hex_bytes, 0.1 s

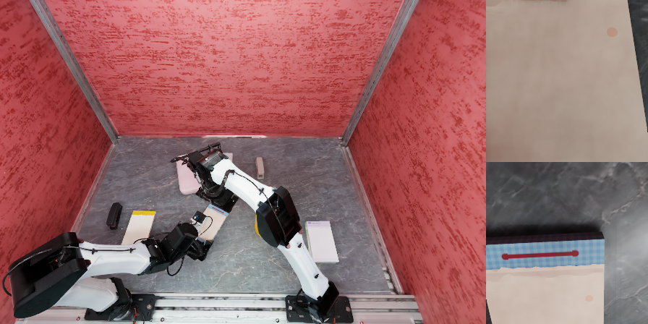R -81 781 431, 2 100 2, 86 -1 -51, 93. L -147 851 338, 35 73 60, 86 1 -51, 92. Camera 882, 1 78 63, 100 -1 0

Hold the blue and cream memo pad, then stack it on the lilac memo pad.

8147F082580A8037FD0007FE7E680D8267FC7D5000
